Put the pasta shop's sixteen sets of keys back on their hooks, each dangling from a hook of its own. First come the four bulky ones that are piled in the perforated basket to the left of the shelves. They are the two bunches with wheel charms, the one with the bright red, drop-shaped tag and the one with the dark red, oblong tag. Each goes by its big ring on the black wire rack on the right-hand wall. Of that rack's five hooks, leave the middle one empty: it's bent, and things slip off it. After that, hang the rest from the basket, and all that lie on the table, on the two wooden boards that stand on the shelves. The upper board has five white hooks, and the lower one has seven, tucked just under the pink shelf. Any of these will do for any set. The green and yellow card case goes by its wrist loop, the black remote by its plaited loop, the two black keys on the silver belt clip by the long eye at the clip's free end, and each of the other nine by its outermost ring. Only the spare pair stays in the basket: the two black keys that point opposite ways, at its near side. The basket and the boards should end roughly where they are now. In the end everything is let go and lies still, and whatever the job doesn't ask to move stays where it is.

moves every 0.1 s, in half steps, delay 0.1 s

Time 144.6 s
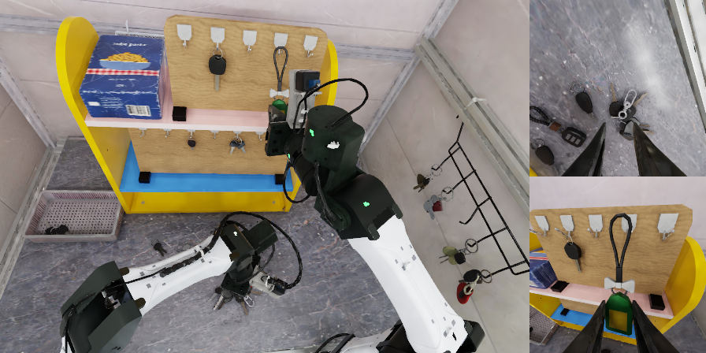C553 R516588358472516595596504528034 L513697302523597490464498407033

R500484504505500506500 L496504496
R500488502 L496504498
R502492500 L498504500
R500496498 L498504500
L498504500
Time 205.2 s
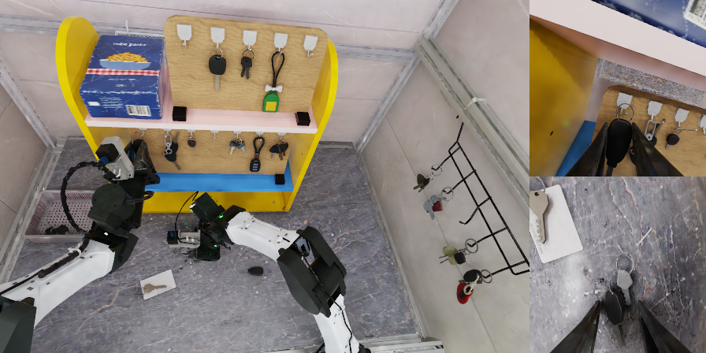C553 R475712329459591496490500599048 L440635367491484598596473505030

R506506495
R506506497
R506506497
R506506497
R504506496
R506506497
R506506497
R506504497
R504506496
R504504496
R504504496
R506506497500498498495 L504502504
R504504496500498498495 L505504506
R504504498500500498490 L505508508
R504504500500500498490 L503510510
R504504500500500498490 L499506510
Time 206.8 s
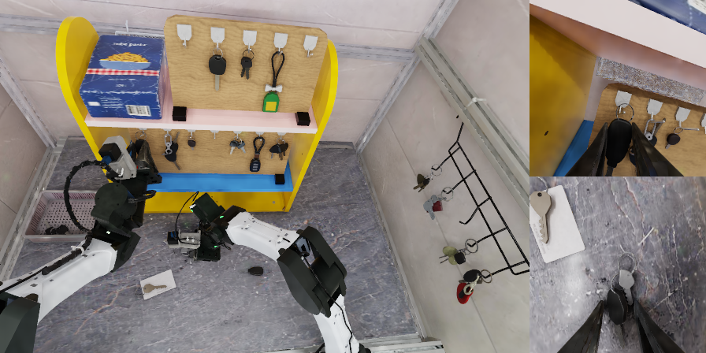C553 R475712328458591495490501599035 L441637368491485599596473505030

R504504500500500496490 L499502510
R504504500500500496490 L497502510
R504504500500500498490 L495506512
R504504500500500498490 L495512512
R504504500500500498490 L493514511
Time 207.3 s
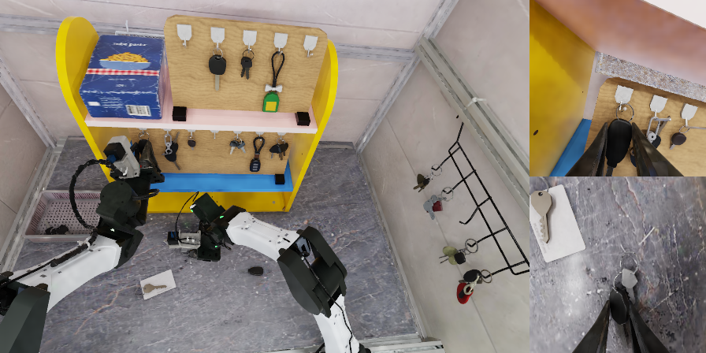C553 R475712328459591495490501599023 L441640370491486599596473505030

R504504502500500498495 L495506506
R504504500500500498495 L496498502
R504504500500500498495 L496496500
R504504500500500498505 L496496500
R504504500 L496498500
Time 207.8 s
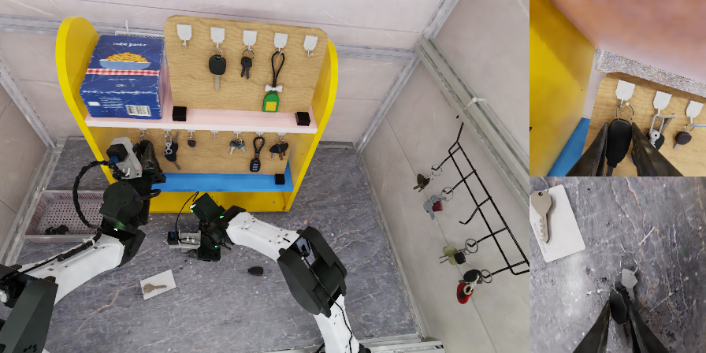C553 R475712328459591495490501599023 L442641371491485598596473505030

R504504500 L496498500
R504504500 L496500502
R502504500
R502504500
R502504500
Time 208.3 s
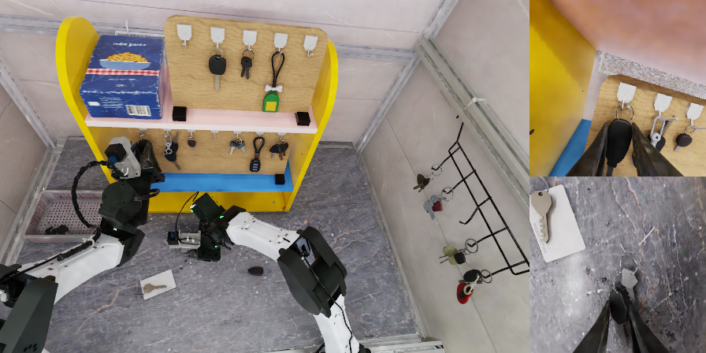C553 R475712328459591495489501599023 L441640371490484598596473505030

R502504500
R502504500
R502504500
R502504500
R502504500 L500500500500498500515
R502504500 L500500500500498500515
